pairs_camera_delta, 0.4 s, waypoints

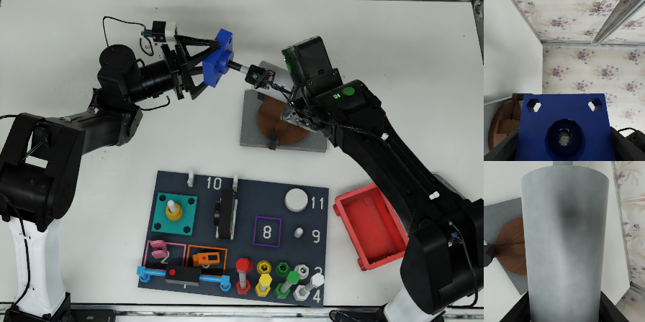R 115 -124 932, -4 -23 97, 37 -91 -20, 57. L -54 -194 961, 92 -36 15, 1 -38 -92, 79. Camera 990, 1 -34 -94

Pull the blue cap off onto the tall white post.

R: position x=+0 y=+0 z=+0 rotation rx=-0.1 ry=+0.0 rz=-0.1 grip=-41 | L: position x=-17 y=-8 z=+1 rotation rx=+0.8 ry=-0.2 rz=+0.0 grip=-41
